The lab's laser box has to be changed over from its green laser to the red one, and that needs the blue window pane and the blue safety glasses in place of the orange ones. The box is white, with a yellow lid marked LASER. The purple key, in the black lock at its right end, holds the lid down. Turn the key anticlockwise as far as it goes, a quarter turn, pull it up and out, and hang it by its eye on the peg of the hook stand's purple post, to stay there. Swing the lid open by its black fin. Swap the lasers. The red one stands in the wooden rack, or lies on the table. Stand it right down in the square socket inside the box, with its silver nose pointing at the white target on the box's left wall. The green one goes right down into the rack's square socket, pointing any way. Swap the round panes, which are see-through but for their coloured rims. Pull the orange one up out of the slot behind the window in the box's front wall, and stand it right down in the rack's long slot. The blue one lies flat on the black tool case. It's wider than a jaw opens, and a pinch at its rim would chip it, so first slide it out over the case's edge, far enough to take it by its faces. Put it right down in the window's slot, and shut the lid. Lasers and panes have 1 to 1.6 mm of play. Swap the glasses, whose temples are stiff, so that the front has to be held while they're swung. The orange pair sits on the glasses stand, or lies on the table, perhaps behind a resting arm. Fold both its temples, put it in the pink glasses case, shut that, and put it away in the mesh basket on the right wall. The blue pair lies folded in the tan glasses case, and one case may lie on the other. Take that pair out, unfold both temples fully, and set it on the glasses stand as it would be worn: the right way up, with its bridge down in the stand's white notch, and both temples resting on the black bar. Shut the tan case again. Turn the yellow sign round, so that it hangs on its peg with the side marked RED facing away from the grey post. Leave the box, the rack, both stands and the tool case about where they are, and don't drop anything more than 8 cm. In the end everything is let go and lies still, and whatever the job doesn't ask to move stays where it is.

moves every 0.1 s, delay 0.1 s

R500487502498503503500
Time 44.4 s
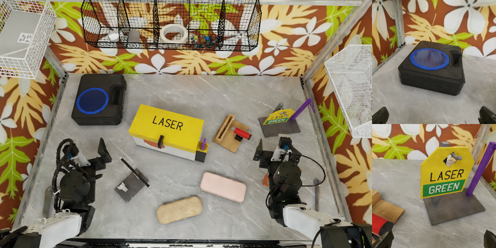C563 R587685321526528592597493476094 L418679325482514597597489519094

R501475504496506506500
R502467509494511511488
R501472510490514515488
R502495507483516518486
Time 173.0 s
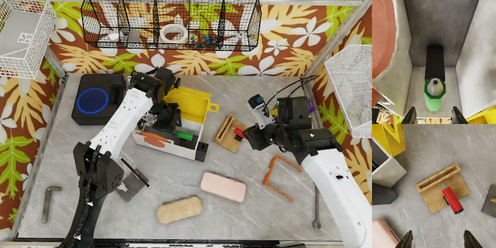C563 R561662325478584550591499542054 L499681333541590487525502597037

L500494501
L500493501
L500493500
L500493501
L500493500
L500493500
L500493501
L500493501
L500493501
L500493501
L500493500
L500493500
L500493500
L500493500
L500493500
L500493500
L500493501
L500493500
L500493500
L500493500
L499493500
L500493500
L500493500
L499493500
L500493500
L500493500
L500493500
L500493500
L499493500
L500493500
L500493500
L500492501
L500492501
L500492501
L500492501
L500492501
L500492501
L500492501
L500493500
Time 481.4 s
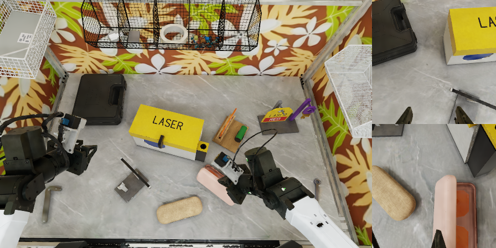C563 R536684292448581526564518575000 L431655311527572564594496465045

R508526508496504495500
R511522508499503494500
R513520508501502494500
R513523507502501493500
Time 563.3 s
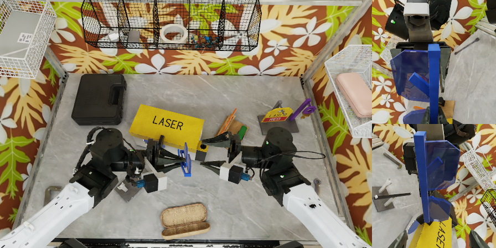C563 R515642308402507517508431572065 L504643298599513500491570429007

R499492507504503502500 L502489500504501498500
R499493506503503501500 L502489500503501498500
R499493506503503501500 L502490500503501498500
R499493506503503501500 L502490500503501498500
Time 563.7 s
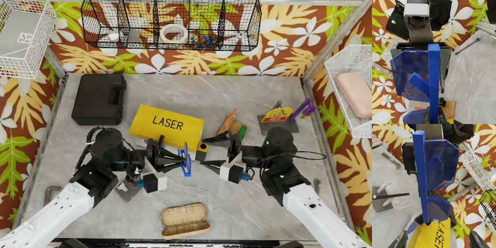C563 R515641309402506518509430571065 L504643298599512500491570429007

R499493506503503501500 L502490500503501498500
R499493506503503501500 L502490500503501498500
R499493506503503501500 L502490500503501498500
R499493505503503501500 L502490500503501498500
R499493505503502501500 L502491500503501498500
R500493504503501501500 L502492501
R500494503503501501500 L501492501
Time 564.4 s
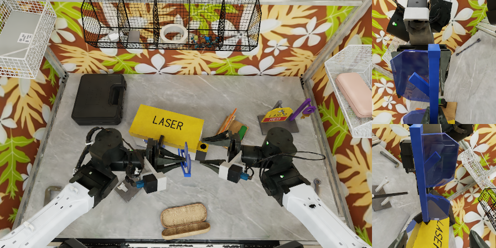C563 R515641309402506519510430571065 L504642297599511499491571430007

R500494503 L501493501
R500494503503501501500 L501494501
R500494503 L501494501
R500494503 L501494501
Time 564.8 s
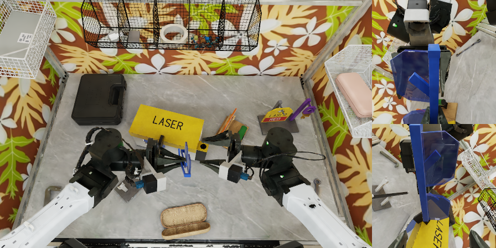C563 R515641309402506520510430571065 L504642297599511499491572431007

R500494502 L501494501
R500495502 L501494501
R500497501 L501494501
R500498501 L501494501
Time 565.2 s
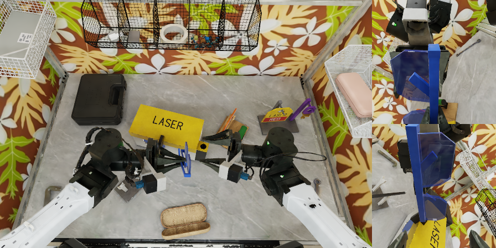C563 R515640310402505520510429569065 L504642297599511499491572431007

L501495501
L501498501
hold
hold
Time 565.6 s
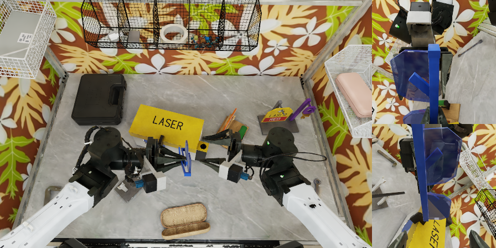C563 R515640310402505520511428569065 L504640298599510499492573432007

hold
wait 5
R494500499499497502500
R489500499499494504500
R482501499499494504500
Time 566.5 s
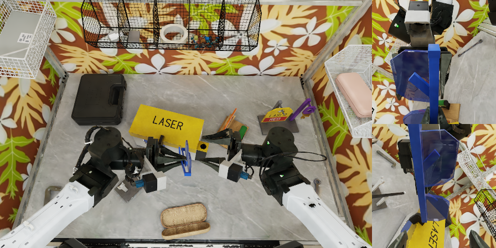C563 R514640310402504520511429569065 L504640298599510499492573432007

R481499498500494503500
R483495497502496503500
R487494500502498502500
R489497501
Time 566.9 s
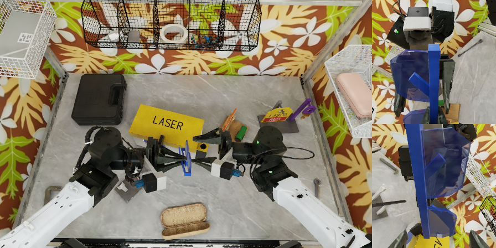C563 R508640310401502514508430571065 L504640298599510499492573432007

R490499502
R491501502
R491501502
R491501502
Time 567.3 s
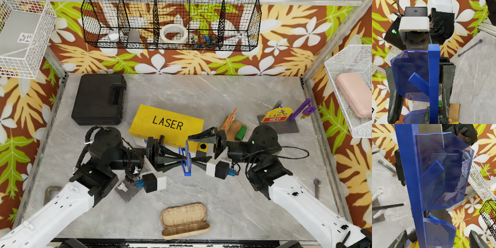C563 R505640311401501513508429570065 L504640298599510499492573432007

R494501501
R497501501
hold
hold
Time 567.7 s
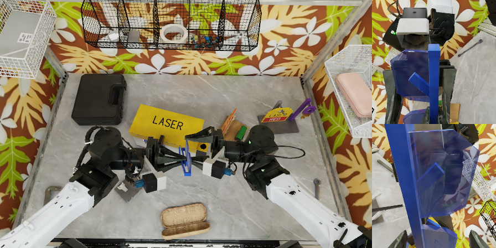C563 R503640311401501513509429570065 L504640298599510499492573432007

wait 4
R499501499500500500493
R500501500500500500493
R500501500500500500486
R500501500500500500486
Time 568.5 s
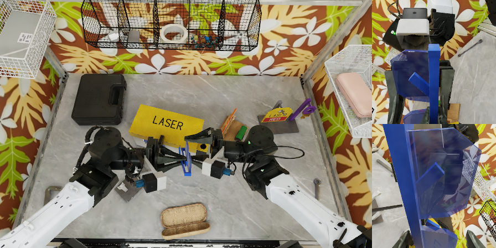C563 R503640311401501513509429570056 L504640298599510499492573432007

R500501500500500500486
R500501500500500500486
R500501500500500500486
R501501500500500500486 L500502499
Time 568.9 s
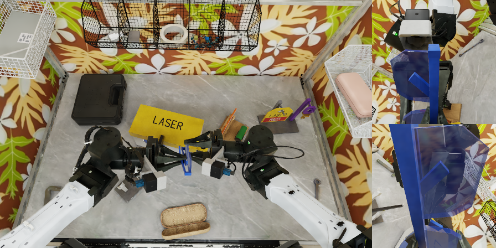C563 R503640311401501513509429570038 L504640298600510499492573432007

R501501500500500500493 L500502499
R501501500500500500493 L500502499
R501501500500500500493 L499502499
L499502499
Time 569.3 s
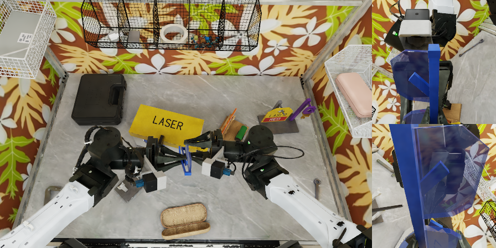C563 R503640311401501513509429570038 L504640298600510499492573432007

L499502499
L500502498
L500502498
L500502499
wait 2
L499502499
L500502499
L500502499
L500502499
L499502499
L495501499500495505508
L492500500500491508500
L488499500501487512500
L485498501502484514500
R501501501 L484499501502483515500
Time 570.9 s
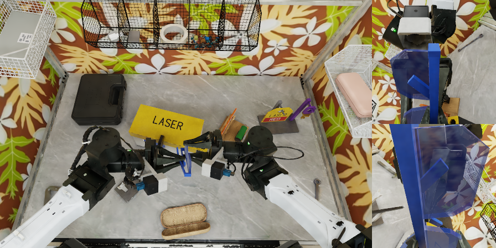C563 R502639310401500511508429570038 L503639297598518506491573432007

R502502502 L482499501502482515500
R503503504 L481497501502482515500
R504503505499503499490 L479496501502481516500
R504503506499503499490 L478495500503481516500
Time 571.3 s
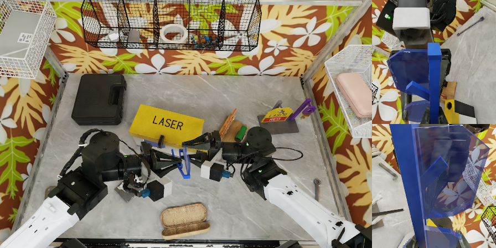C563 R501639309401500510507428569038 L500639297594529518490572432008

R504504506498503498490 L477494499503481516500
R505504506498503498490 L477493498503481516500
R505504506498503498490 L477492496504481516500
R505503504 L480490495505482515500
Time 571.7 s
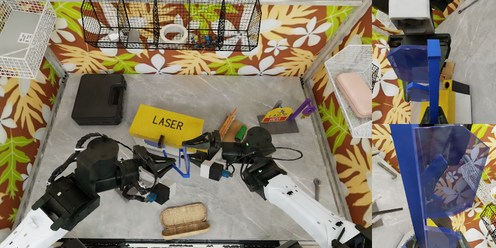C563 R502639310401500512508428569038 L495639296584543533491571431007

R504502503 L482489494505483514500
R504502503 L483487493504483514500
R504502504498502499490 L483486492504484514500
R503502504497502499490 L484485492504484514500
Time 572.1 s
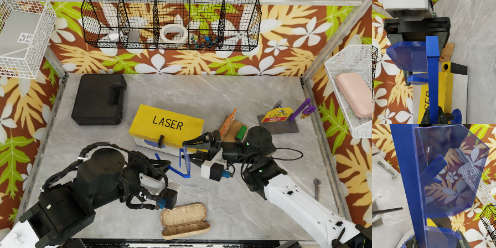C563 R502639309401500511508428569038 L491637295570554546491571431007

R503503504497503499490 L486485492505484513500
R503504505496503498490 L488485492505484513500
R503505505496503498490 L489485491505485513500
R503506506495503498490 L490485491504486512500
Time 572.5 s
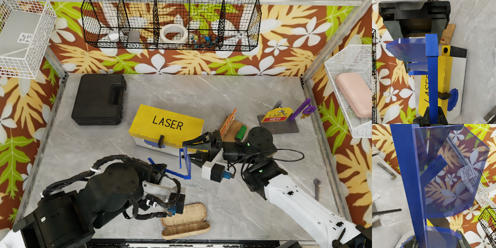C563 R502638309401499510508426567038 L488634292553562558491572431007

R503507506495503498490 L491485491504488511500
R503508506495503498490 L493484489504492508500
R502508506494503497490 L495483488504495505500
R502509506494503497490 L496482486503498503500
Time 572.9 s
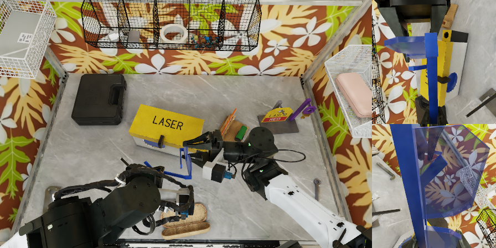C563 R502637309400498510508426566038 L486632290537566565492572431007

R502510507494504497490 L497480485503499502500
R502510508494504497490 L498482488
R502511508493504497490 L498485491503502500500
R502512509493505497490 L499487494502503499500
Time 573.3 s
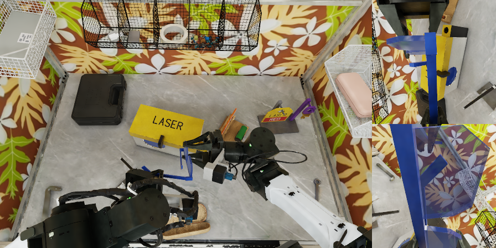C563 R502636308400497509508425565038 L486630287532567567492572431007

R502512509493505497490 L499488495502503499500
R502513508492504496490 L499488495502503499500
R502513508492504496490 L499489495503503499500
R502513508493504496490 L500489495503503499500
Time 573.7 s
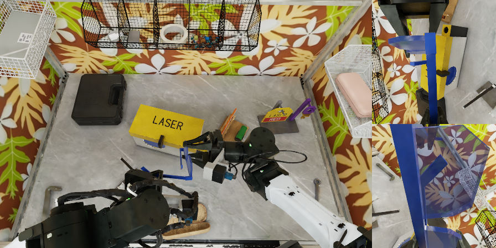C563 R502637309400497509508425566038 L486629287532567567492572431007

R502512508493504497490 L500489495503503499500
R502511508494504497490 L500489495502503498500
R502511508493504497490 L500490495502503498500
R502511508493504497490 L500489495502503498500
R502511508493504497490 L500489495503503499500
R502511508493504497490 L500489495503503499500
R502511508493504497490 L500489495503503499500
R502511508494504497490 L500490495502504498500
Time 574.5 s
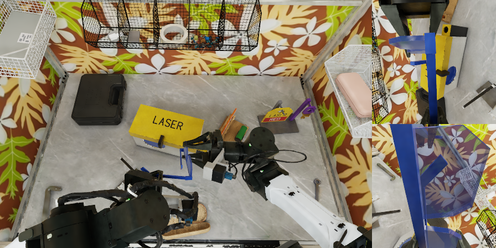C563 R502637309400498509508426567038 L486629287532567567492572431007

R502509507495504497490 L501490495502504499500
R501507506496503498490 L501490495502504499500
R501506506497503498490 L500489496503504499500
R501505506498503499490 L501489496503504499500
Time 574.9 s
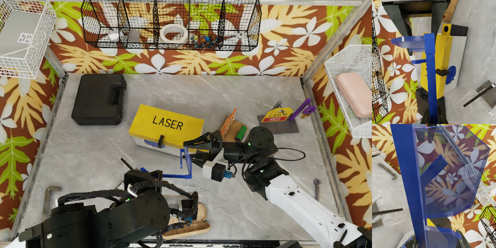C563 R502639309401500510507428569038 L485629287532567567493572431007

R501504505499503499490 L501489496503504499500
R501504505 L501489496503504498500
R501504505 L501489496503504498500
R501504505 L501489496502504499500
R501504505 L501489496502504499500
R501504505 L501489495503504498500
R501503505 L501489495503504498500
R501503504 L501489495502504498500
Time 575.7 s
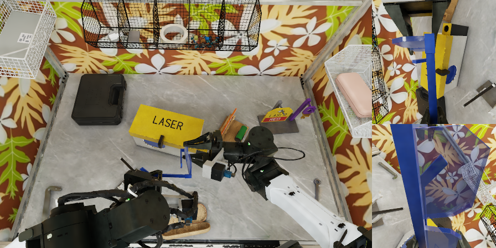C563 R502639309401500511508428569038 L485629287531567567493572431007

R500503503 L501490495502504498500
R500502503 L502490495502504498500
R500501503 L502490495502504498500
R500501502 L502490495502504498500
